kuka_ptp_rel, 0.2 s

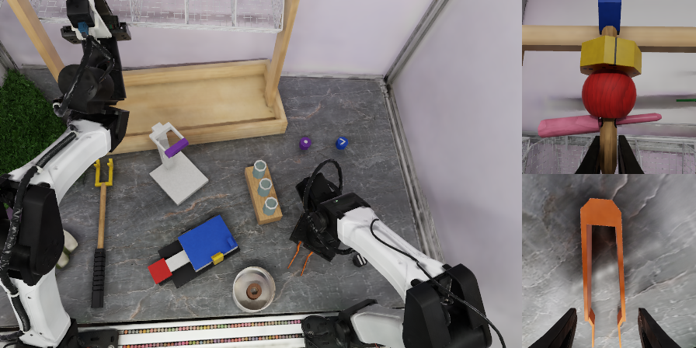R joints 20 82 44 -52 0 50, 204 -235 34, 1 0 -100, -52 -85 0, 58. L joints -16 117 90 67 -20 15, 567 207 436, 81 13 57, 15 -99 1, 13. Camera 5 -6 865, 42 -13 -90, -6 -99 11

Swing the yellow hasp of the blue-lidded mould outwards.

R: PTP_REL {A1 -0.01, A2 0.72, A3 -1.23, A4 1.50, A5 0.08, A6 -0.22}
R: GRIP(57.9)
L: PTP_REL {A1 0.32, A2 1.70, A3 2.54, A4 -0.76, A5 0.03, A6 -0.25}
L: GRIP(0.0)
